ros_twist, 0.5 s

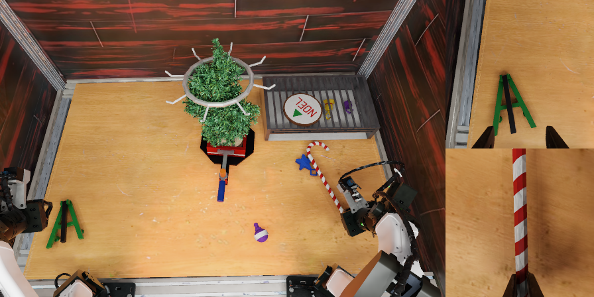R 201 -400 45, 35 12 -93, 34 -94 1, 10. L 199 413 207, 57 5 -82, 7 -100 0, 42. Camera -20 -46 924, 46 0 -89, -2 -100 -2

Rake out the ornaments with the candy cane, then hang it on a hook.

right_twist: {linear: {x: -0.001, y: 0.000, z: 0.001}, angular: {x: 0.00, y: -0.01, z: 0.00}}
right_gripper: {position: 0.000}
left_twist: {linear: {x: 0.000, y: 0.000, z: 0.000}, angular: {x: 0.00, y: 0.00, z: 0.00}}
left_gripper: {position: 0.041}
